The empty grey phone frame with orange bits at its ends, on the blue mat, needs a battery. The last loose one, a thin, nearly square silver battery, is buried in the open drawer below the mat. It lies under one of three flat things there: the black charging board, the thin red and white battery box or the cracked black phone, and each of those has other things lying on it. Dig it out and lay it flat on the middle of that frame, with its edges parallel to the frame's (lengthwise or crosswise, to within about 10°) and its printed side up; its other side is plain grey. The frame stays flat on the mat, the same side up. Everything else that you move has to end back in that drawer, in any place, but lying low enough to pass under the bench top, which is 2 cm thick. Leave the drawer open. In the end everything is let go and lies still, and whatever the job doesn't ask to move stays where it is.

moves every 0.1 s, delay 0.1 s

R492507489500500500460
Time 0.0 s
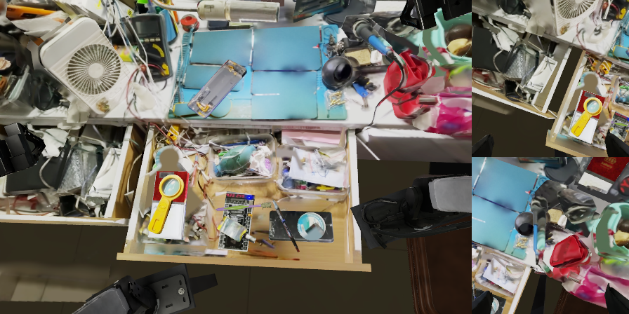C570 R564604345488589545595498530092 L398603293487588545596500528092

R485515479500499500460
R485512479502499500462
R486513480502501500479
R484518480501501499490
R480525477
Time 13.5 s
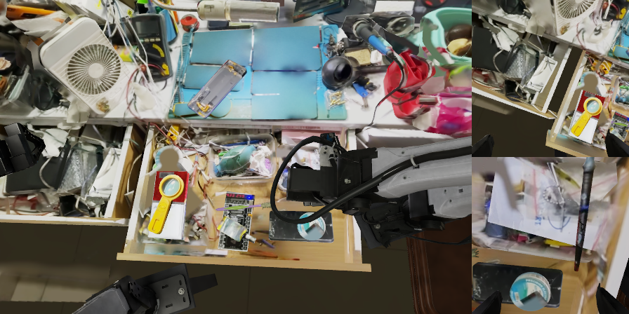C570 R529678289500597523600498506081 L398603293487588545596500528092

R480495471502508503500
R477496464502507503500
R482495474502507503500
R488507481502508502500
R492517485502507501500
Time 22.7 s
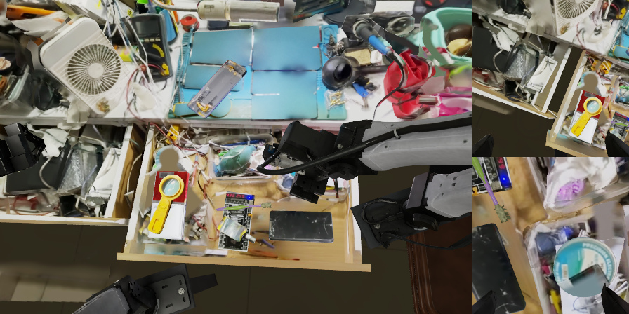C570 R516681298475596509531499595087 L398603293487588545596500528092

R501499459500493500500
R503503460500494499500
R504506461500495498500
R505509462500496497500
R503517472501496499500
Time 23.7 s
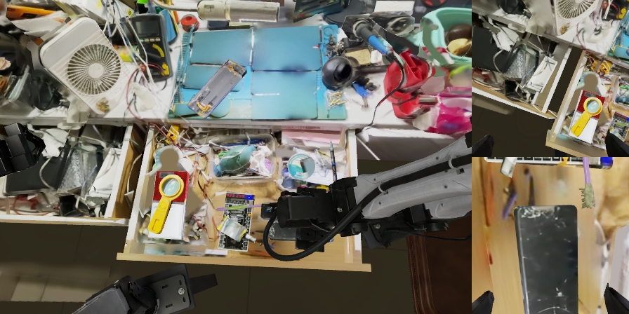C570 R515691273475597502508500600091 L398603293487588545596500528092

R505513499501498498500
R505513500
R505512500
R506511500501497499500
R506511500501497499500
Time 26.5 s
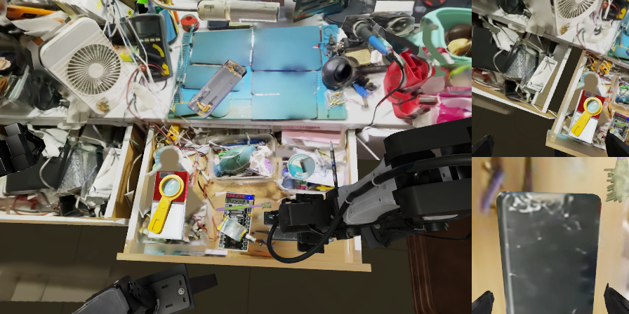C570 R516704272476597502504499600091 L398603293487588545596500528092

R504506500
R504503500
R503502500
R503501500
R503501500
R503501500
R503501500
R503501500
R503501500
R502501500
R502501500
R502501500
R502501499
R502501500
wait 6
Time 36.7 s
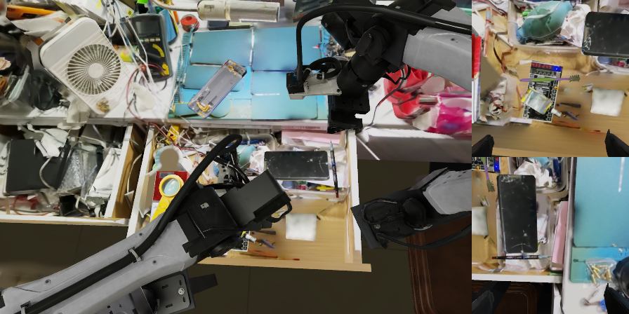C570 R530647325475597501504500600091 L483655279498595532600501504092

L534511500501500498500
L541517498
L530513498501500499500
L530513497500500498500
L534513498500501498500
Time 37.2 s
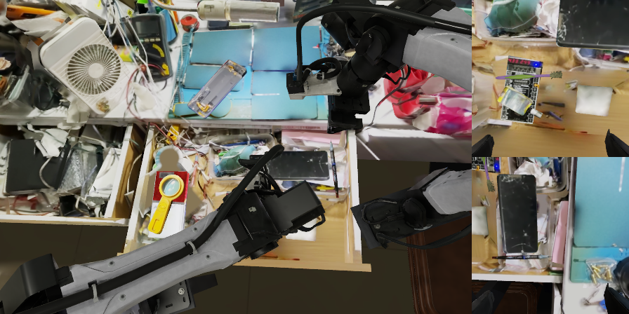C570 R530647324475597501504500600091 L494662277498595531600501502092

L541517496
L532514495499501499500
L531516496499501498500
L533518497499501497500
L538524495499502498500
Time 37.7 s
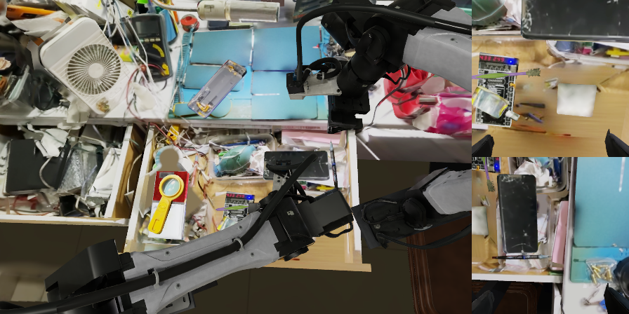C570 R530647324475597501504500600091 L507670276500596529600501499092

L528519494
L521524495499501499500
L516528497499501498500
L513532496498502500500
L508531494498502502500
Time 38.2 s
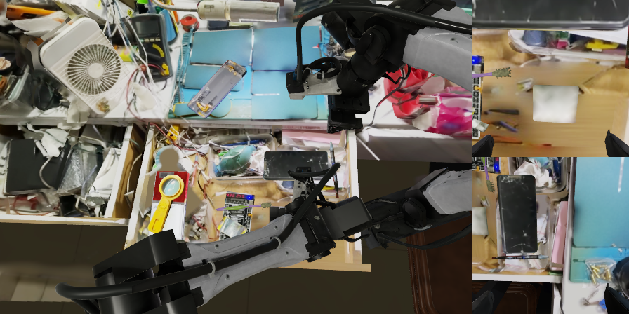C570 R530647325475597501504500600091 L516680275502596528600499497092

L505523494498502502500
L503519495
L501517496
L498518496
L494519495498502503500
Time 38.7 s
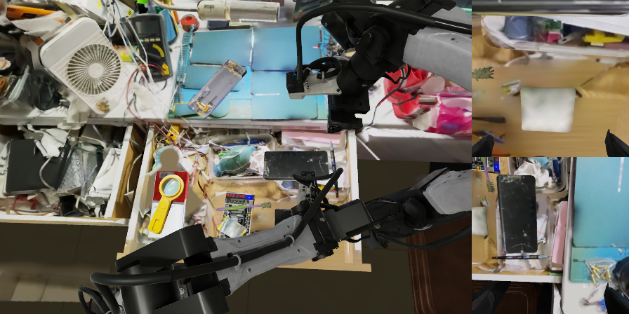C570 R530647325475597501504500600091 L519687275503596527600498496092

L493519494498502504500
L494518495498502503500
L493517495499502503500
L493517495499502503500
L493515496499502503500
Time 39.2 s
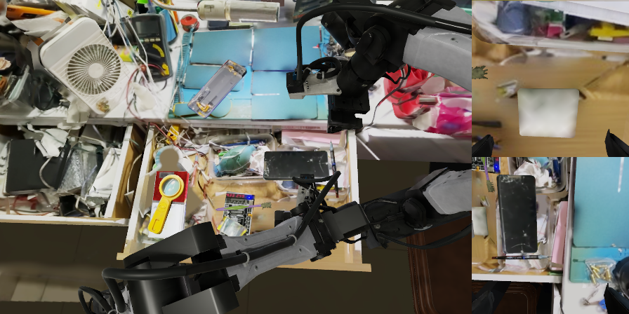C570 R530647325475597501504500600091 L518691274503597526600498496092

L494512496499502503500
L494509496499502503500
L495508497499502503500
L494508497499501503500
L495508497499501503500
L495508497499501503500
L495508497499501503500
L495507497
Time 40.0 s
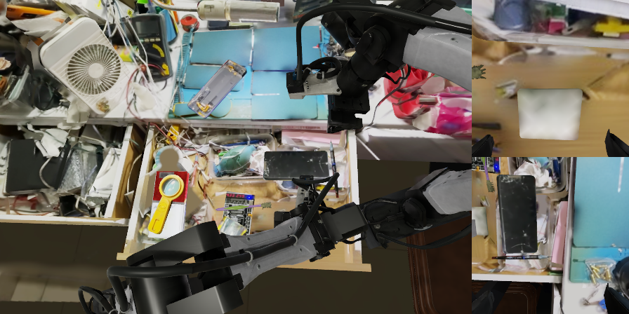C570 R530647325475597501504500600091 L518693274503597525600499495092

L495507497
L496505498
L496505498
L496505498
L496504498
L496505498
L496505498
L496504498
L496504498
L496504498
L496504498
L497504498
L497514497
L497522497
L496522496
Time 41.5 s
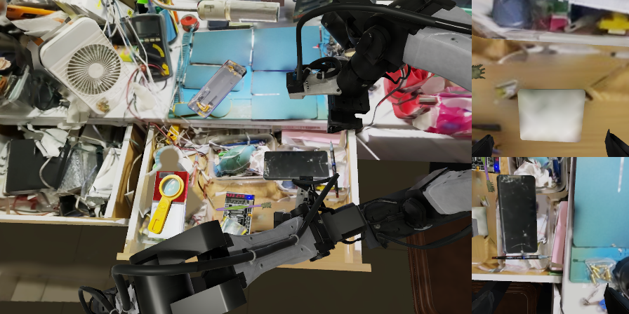C570 R530647325475597501504500600091 L518695274502597525600499495092

L494520495499501503500
L497517496
L498516496
L497515496
L497512496
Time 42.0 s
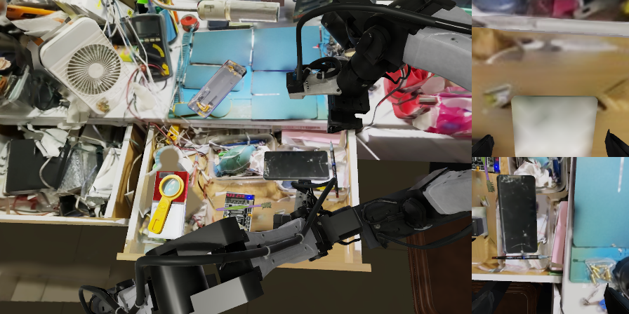C570 R530647325475597501504500600091 L517702274500597524600501495092

L498511496
L498511496
L498512496
L498511496
L497508496
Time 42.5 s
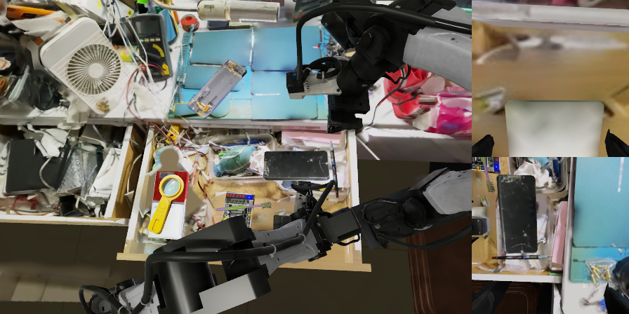C570 R530647325475597501504500600091 L517705274500597524600501494092

L497505496
L497505496
L497505496
L497505496
L497505496
L497505496
L497505496
L497505496
L497505496
L497505496
L497505496
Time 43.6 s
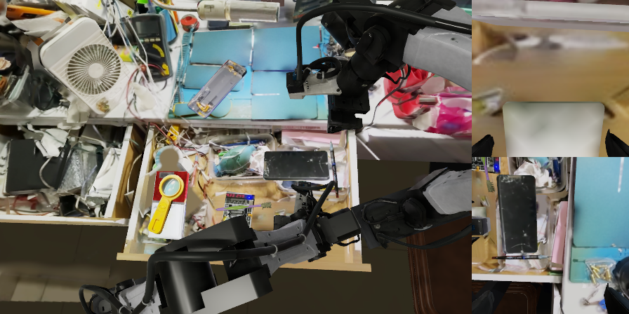C570 R530647325475597501504500600091 L517706274501597525600501494092

L497505496
L496505496500501502460
L496505496499501502460
L494505497499500502460
L495505498499500502460
L494505497499500502460
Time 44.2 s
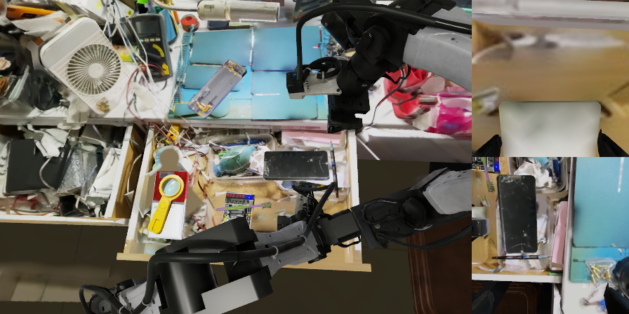C570 R530647325475597501504500600091 L518706273502597525600500494078

R497495499501500504500 L495490499499500501490
R494491498501501508500 L496475500499500500490
R493489497501501510500 L498466501
R490486495501502515500 L499455509499499490490
R488486492500502519500 L504444518500498479490
R490492490498502515500 L505450518500498480490
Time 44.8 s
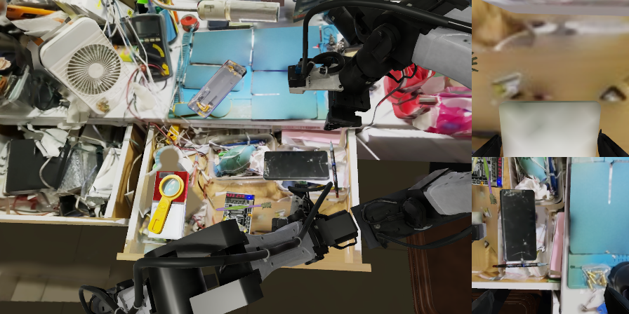C570 R528644325465594504505498600091 L514701271501598522600501493078

R489493488496502516500 L501451522500497480490
R487492488496502518500 L497454520498498479490
R490494489496503515500 L497460517498498483490
R489492487495503516500 L499454519499498481490
R487491487495503518500 L499451519499499478490
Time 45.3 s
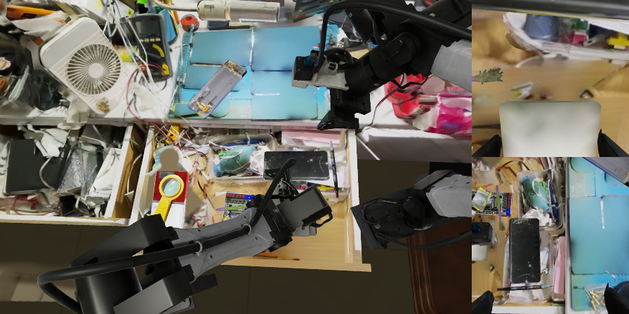C570 R523640324447585504507499600091 L511688277521596519598479498078

R490493488495502515500 L498457517499499481490
R489492486494502516500 L499453519499499480490
R487491487494503518500 L498452518498499478490
R491493487494503515500 L498457516499499481490
R491492486493503516500 L499453517500499479490
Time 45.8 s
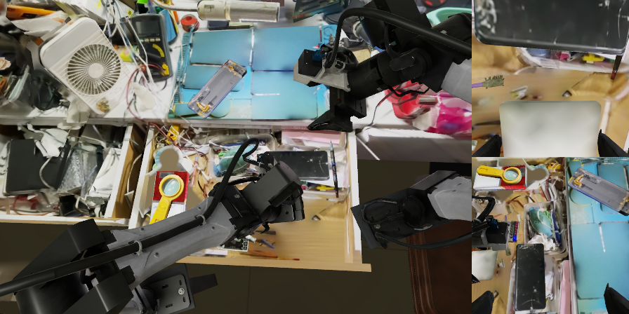C570 R518635322430572505509502600091 L507677283540590517591459504078

R489492487493503518500 L497450517499499477490
R491494487493502515500 L497456515499499481490
R491493486491502515500 L497452516500500479490
R489492487492502518500 L496449515499500476490
R492495487492502514500 L496455514500500480490
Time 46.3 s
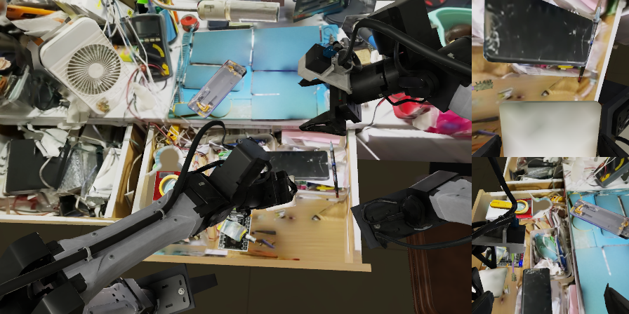C570 R514631320417555507511504599091 L503666288557581516581442510078

R493496484490502514500 L496451514500500478490
R490494485491502517500 L495448514500501477490
R493497486490501513500 L495453513501500480490
R493499483488500511500 L497449513502501480490
R491499485490500512500 L498446514502501478490
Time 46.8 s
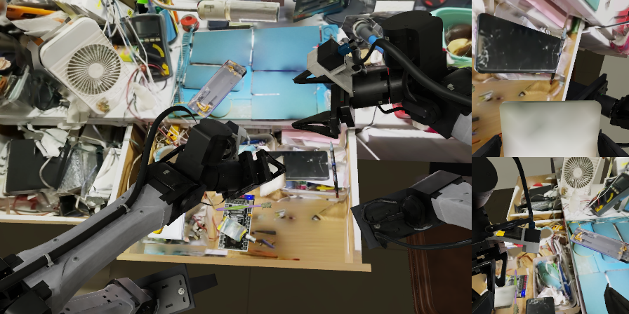C570 R510626319407536509513508599091 L499654294572568516566427515078

R491498484491500513500 L496442518502500478490
R491499484488500514500 L493437519502499475490
R489498485488501516500 L492433520501500473490
R492502486487500511500 L494440515502500478490
R492506489484501511500 L493443513500501478490
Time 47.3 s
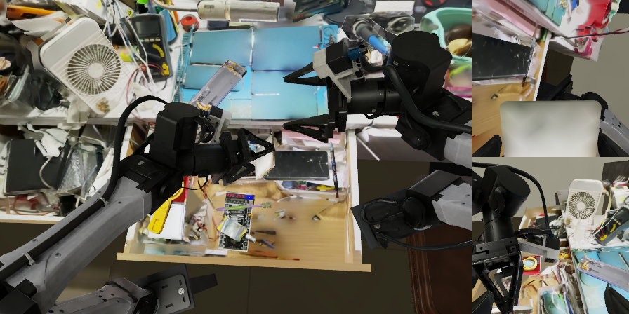C570 R506621316401514509510510599091 L495643302584551518547414519078

R489504492486503514500 L491440517499501476490
R487505492485503516500 L485439519497499473490
R487508495482504515500 L484442516494499473490
R487506498482505515500 L484446512492500474490
R488506500483506513500 L484456507489502477490
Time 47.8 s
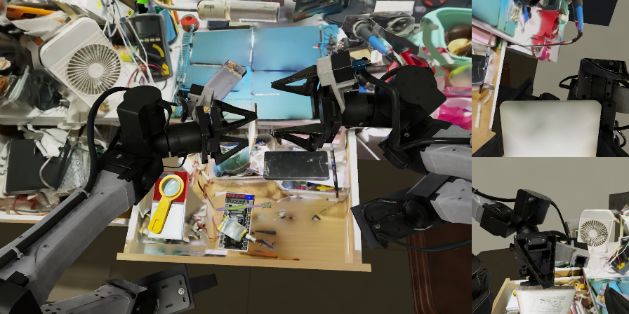C570 R500616311401488506504514599091 L490626311595523523519404519078

R491506503485506510500 L486468504488502482490
R484500507488506506500 L488474503487502485490
R476491508492505504500 L488474505488501486490
R482491506495504503500 L489480504490501490490
R492495506497504502500 L492489501490501495490
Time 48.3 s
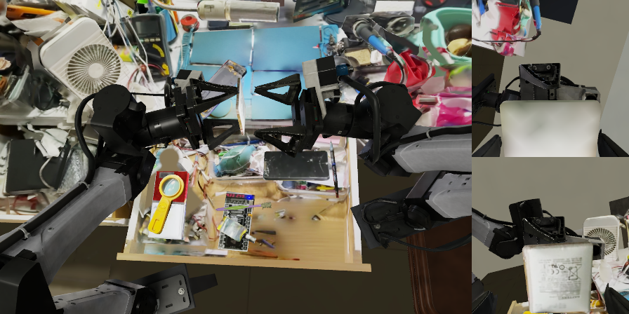C570 R493615311403478510504525597091 L486615315598502522497403523078

R500505503496503500500 L494493499494501497490
R501505501496502500500 L494492499
R501505500497502500500 L494492500
R501504500497502500500 L494492501
R501504499497501500500 L494491501
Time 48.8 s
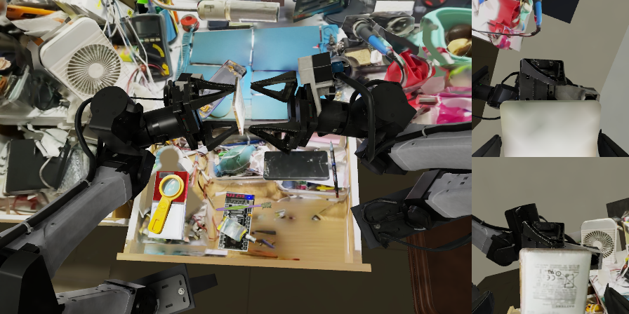C570 R491614312403478512506526596091 L486615315598500521494405531078

R501504499497501500500 L494491501
R501504499497501500500 L494491501
R501504499497501500500 L494491501
R501504499497501500500 L494491501
R501504499497501500500 L495492501
R501504498497501500500 L498492500
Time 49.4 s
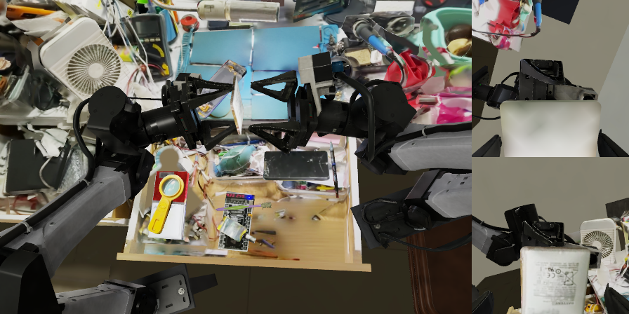C570 R491614312403478512506527596091 L485615315598500521493405531078

R501504498 L499493499
R501502499 L499493499
L499493499
L499493499
R501501499 L499493500
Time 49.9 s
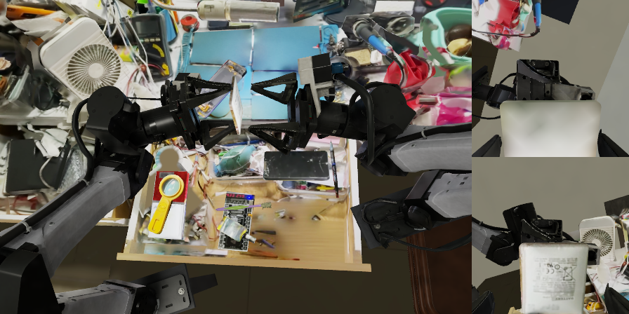C570 R492615312403478513507529596091 L485614315598500521493405531078

R501501499 L499493500
L499493500
L500493500
L500493500
L500493499
L500493500
L500493500
R493497502501500501500 L500495500501500500490
R487495504502500502500 L500497500
R484494506502500503500 L500498500500500500490
R484489507503500504500
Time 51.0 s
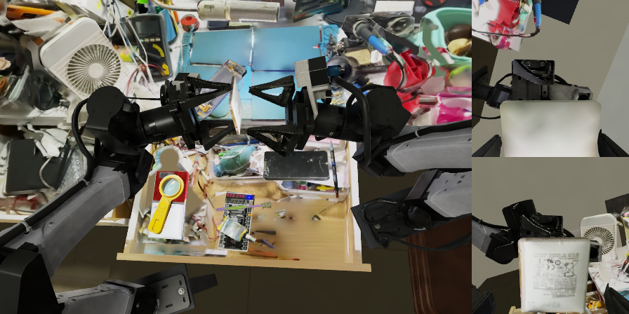C570 R490616312403478513506529595091 L485614315598500521493405531078

R486488506502501503500 L500498500
R487489505
R491489504
R494496505501501500500
R497500504 L500498500
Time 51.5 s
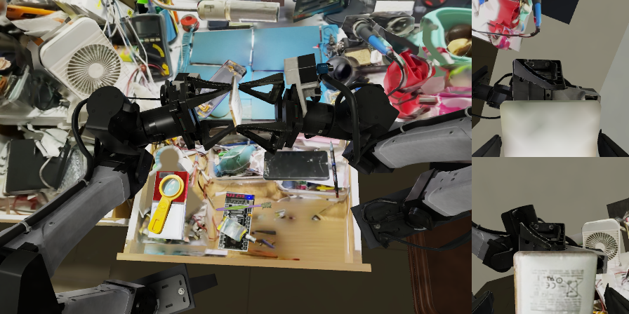C570 R486615313404476513505529596091 L485614315598500521493405531078

R497502502500500499500 L500498500
R498502502 L500497500
R499501502 L500497500
R499501502 L500497500
L500497500
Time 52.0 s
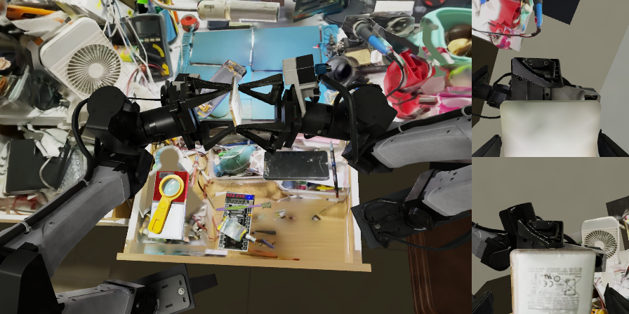C570 R486616313404477513506529595091 L485615315598500521493406532078

L500497500
L500497500
L500497500
R499498501 L500497500
R499498500 L500498500
R499498500
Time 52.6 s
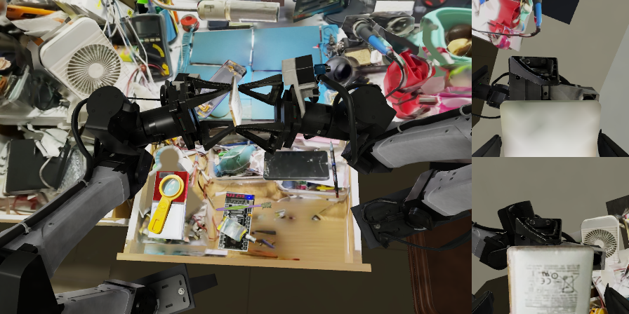C570 R486616313404477513506530595091 L484614315598500521493405532078

R499498501
R499498501
R499498501
R500498501
R500497501
R499497500501500500460
R499497499501500500460
R499497500501500500460
R500497501501500500460
R500497501501500500460
